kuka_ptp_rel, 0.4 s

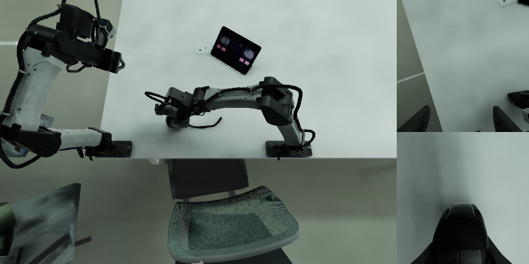R joints 75 125 95 -33 -5 -9, 121 105 57, 3 45 -89, 100 -8 0, 43. L joints -20 70 85 -75 0 0, 254 309 285, 46 -16 -87, -34 -94 0, 76. Camera -205 2 856, 32 0 -95, 0 -100 0

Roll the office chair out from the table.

R: PTP_REL {A1 0.04, A2 -0.04, A3 -2.08, A4 4.30, A5 -0.55, A6 0.56}
R: GRIP(0.0)
L: GRIP(75.4)
